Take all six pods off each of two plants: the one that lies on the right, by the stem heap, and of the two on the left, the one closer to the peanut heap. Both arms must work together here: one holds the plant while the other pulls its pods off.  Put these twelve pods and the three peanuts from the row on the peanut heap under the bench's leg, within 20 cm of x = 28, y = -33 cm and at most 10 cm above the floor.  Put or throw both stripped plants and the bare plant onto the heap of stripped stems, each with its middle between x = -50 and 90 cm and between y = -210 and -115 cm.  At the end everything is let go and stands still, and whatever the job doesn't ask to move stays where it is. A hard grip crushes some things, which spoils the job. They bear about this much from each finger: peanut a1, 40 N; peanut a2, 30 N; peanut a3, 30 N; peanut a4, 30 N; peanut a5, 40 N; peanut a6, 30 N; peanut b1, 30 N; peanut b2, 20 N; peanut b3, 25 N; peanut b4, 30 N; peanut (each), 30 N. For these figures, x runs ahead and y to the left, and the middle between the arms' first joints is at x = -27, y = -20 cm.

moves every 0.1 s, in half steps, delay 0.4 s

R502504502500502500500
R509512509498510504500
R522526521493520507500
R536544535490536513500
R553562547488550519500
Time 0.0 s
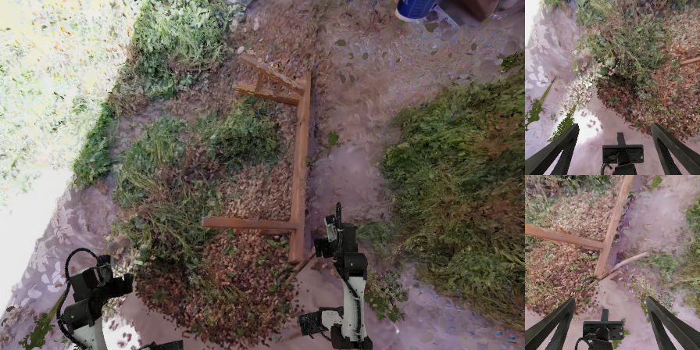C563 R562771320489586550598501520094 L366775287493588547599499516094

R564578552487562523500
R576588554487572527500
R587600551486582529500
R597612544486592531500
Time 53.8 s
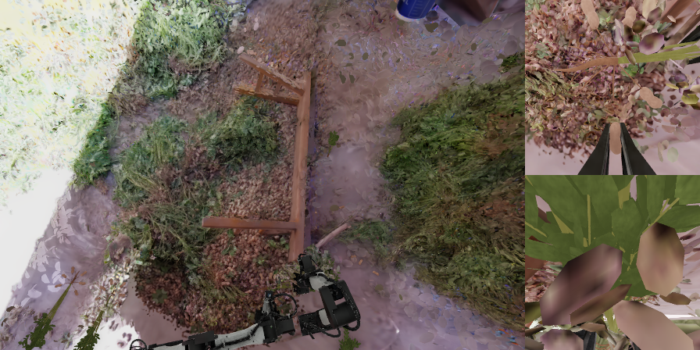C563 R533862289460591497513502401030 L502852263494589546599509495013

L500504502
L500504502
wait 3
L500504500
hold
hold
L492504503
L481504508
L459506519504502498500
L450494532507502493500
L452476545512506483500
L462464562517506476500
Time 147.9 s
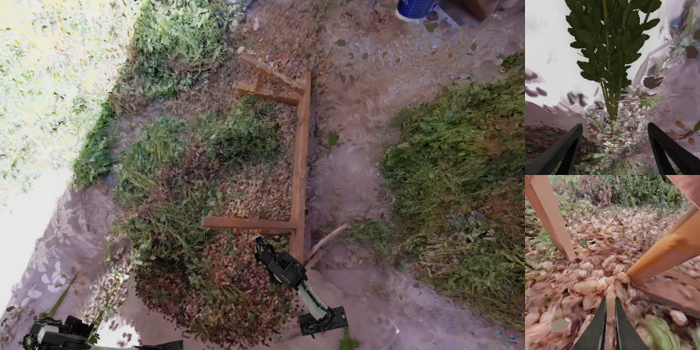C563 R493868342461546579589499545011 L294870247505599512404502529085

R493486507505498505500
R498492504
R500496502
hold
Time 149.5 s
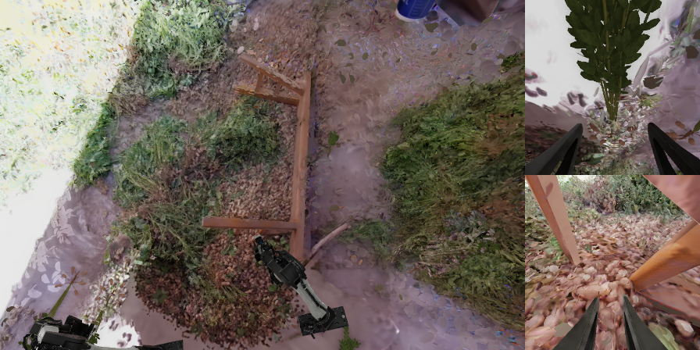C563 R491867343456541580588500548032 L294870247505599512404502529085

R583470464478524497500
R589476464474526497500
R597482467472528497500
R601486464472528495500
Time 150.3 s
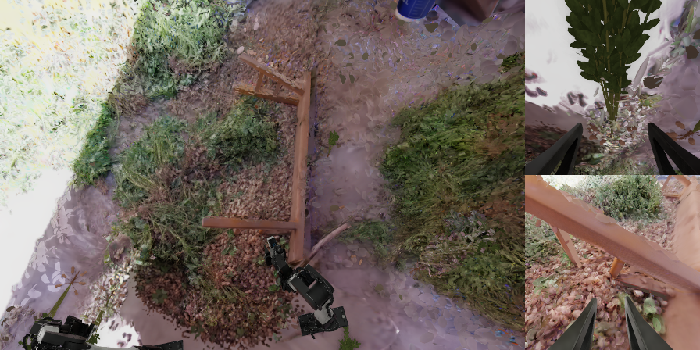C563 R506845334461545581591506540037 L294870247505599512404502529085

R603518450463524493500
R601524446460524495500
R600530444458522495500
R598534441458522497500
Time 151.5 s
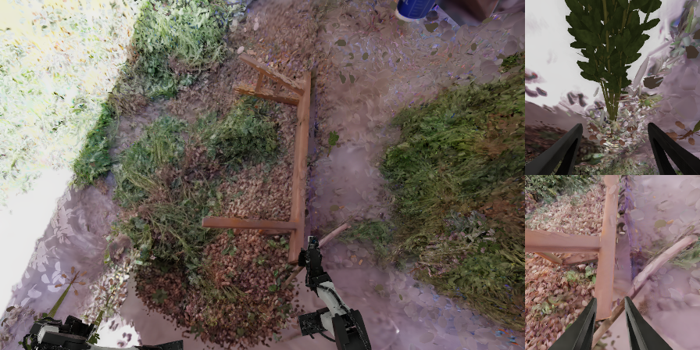C563 R553839325495572569599513494037 L294870247505599512404502529085

R570532474469512502500
R568538472469512504500
R565538476471510505500
R565536480473510505500
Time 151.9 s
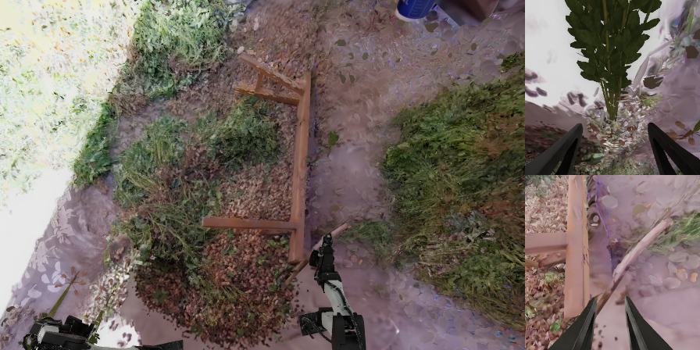C563 R567841323502579561597512480037 L294870247505599512404502529085

R565538482473510505500
R562540483473510505500
R562542485473512505500
R560546485473512505500
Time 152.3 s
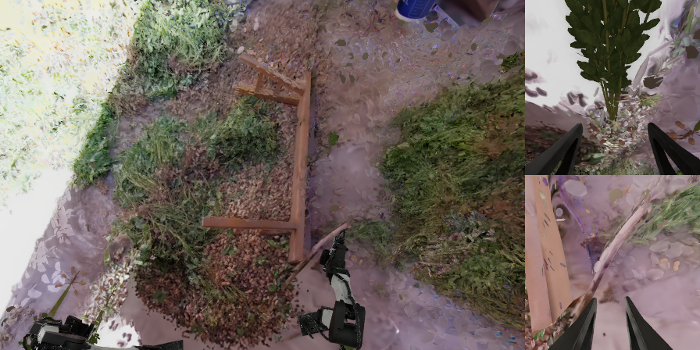C563 R581846321508586551594510468037 L294870247505599512404502529085

R560546485475512505500
R562548483475514505500
R563550481475514503500
R563552481475512503500
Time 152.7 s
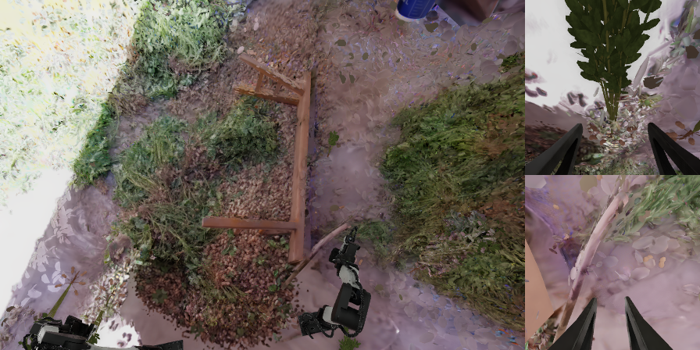C563 R594852322511590541591507459037 L294870247505599512404502529085

R561552477478508501500
R566550474480506502500
R566550470484502500500
R564546473488500501500
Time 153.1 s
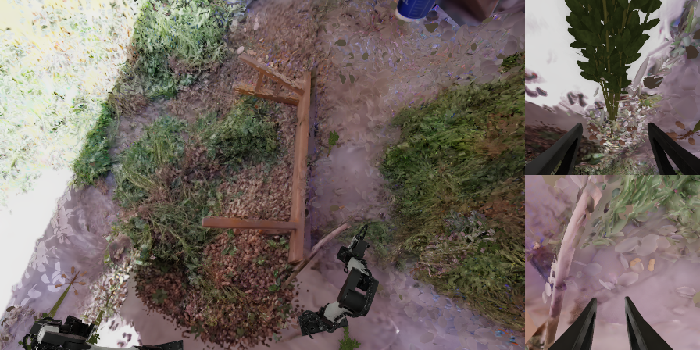C563 R605859323512594533587506451037 L294870247505599512404502529085

R543534477490498499500
R532526484492496499500
R526522487494494501500
R528524487494496501500
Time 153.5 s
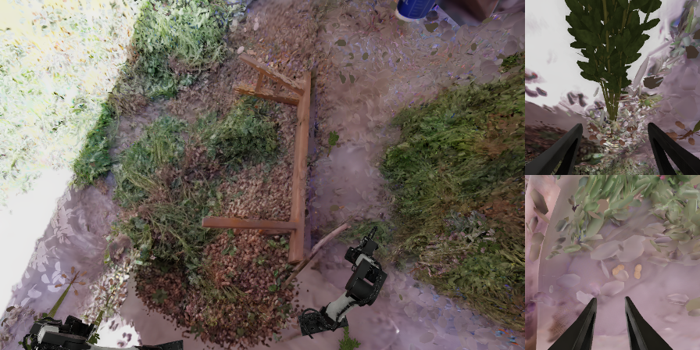C563 R615866322513595527584504446037 L294870247505599512404502529085

R524524485494498503500
R514522486494496503500
R501516488495496505500
R499514490495496505500
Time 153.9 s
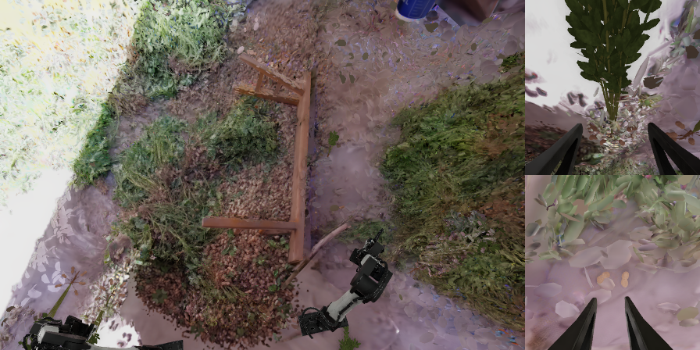C563 R623870320514596526584502446037 L294870247505599512404502529085

R499516490495498505500
R503518490495498507500
R503518488495498507500
R501516488495498507500
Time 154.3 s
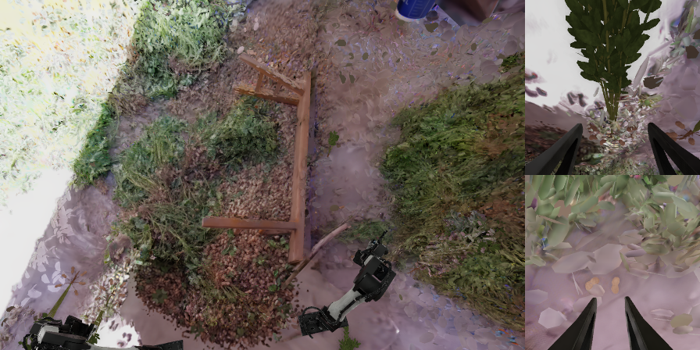C563 R628873319516596525584500446037 L294870247505599512404502529085

R493514489495498507500
R487512490495498507500
R485510492495498507500
R487510492495498507500
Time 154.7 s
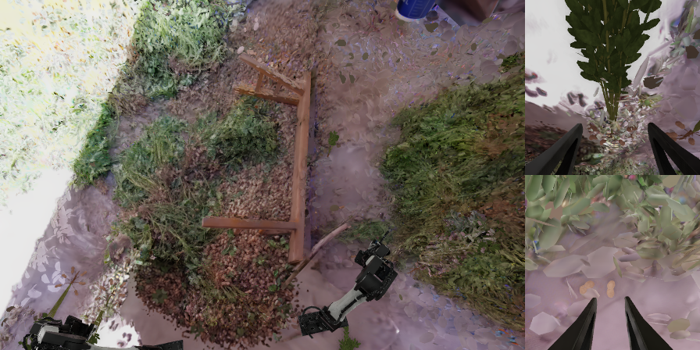C563 R631874319516595525584500446037 L294870247505599512404502529085

R487510492495498507500
R485510492495498507500
R485510490495500507500
R485508490495500507500
R487506490495500505500
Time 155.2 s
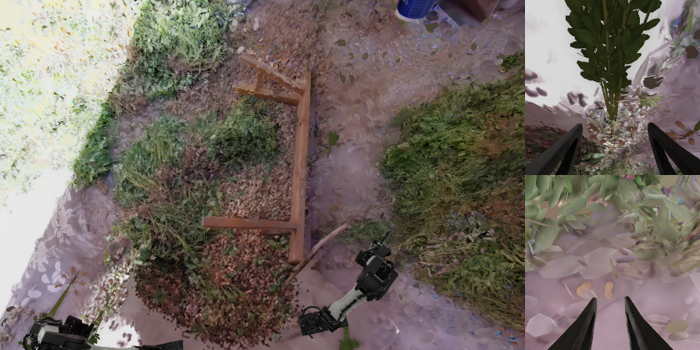C563 R632874319516595525585499447037 L294870247505599512404502529085

R491504493
R495502495
R496500498
hold
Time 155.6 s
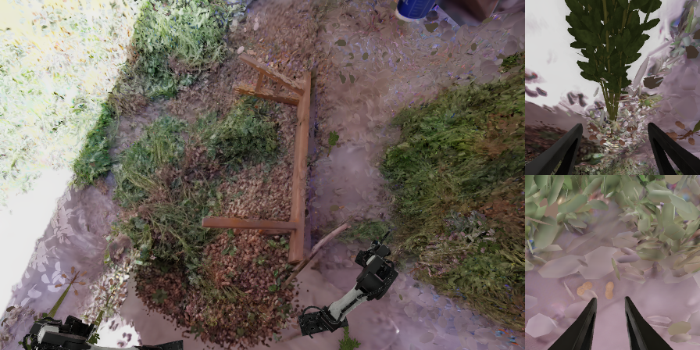C563 R631875318515596524585500447037 L294870247505599512404502529085

hold
hold
hold
R502504500500500500495
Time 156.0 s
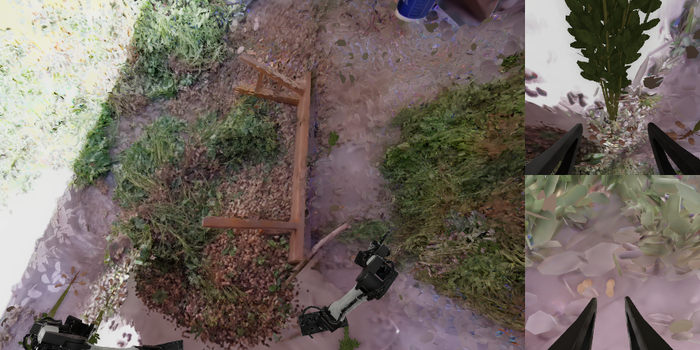C563 R630876318514596523585501447037 L294870247505599512404502529085

R502510502500500500495
R502518502
R502522504
R505520505
R511516511504498497500
R514510514505498495500
R516510516507498493500
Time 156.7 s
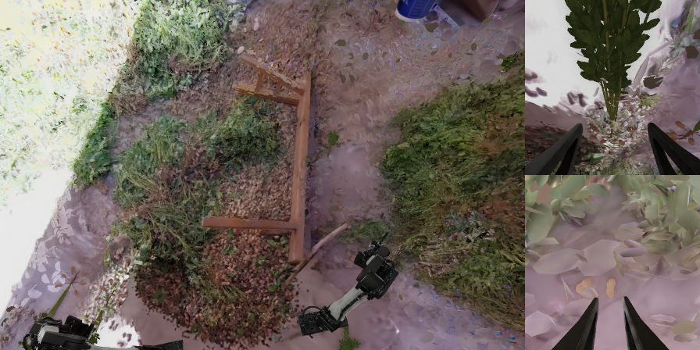C563 R629878317512597522585501447033 L294870247505599512404502529085

R514510516507498493500
R514510516505498493500
R512506514505498495500
R512500514505498495500
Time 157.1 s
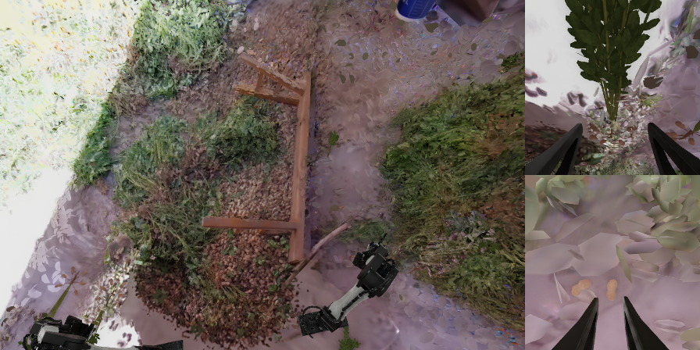C563 R629881316511597520585502447033 L294870247505599512404502529085

R515496512505498495500
R513496512505498495500
R511496511505498495500
R509498509505500495500
